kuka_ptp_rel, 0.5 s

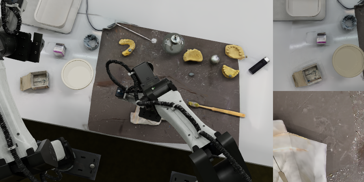R joints 44 97 61 -49 0 -42, 220 -8 46, 6 6 -100, 100 -7 6, 9. L joints 34 81 102 -87 16 31, 261 339 310, 47 -1 -88, -2 -100 0, 94. Camera 4 -10 1101, 23 5 -97, 22 -98 0

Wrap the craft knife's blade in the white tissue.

R: PTP_REL {A1 0.10, A2 0.00, A3 0.14, A4 -0.41, A5 0.06, A6 0.03}
R: GRIP(3.5)
